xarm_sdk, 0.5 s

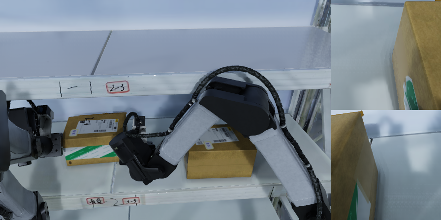R 315 103 53, 95 12 -30, 8 -99 -15, 0. L 315 346 70, 83 -7 -56, -3 -100 7, 0. Camera -346 50 573, 86 -6 -51, -7 -100 0
right.set_servo_cartesian([315.0, 102.8, 53.3, -153.8, -70.4, -20.1])
right.set_gripper_position(0)
left.set_servo_cartesian([315.0, 346.3, 69.9, 173.0, -55.8, 3.9])
left.set_gripper_position(0)

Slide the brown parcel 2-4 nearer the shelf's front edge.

right.set_servo_cartesian([305.8, 144.1, 64.3, -138.6, -68.5, -28.0])
left.set_servo_cartesian([302.1, 300.9, 65.9, 156.0, -50.0, 4.2])
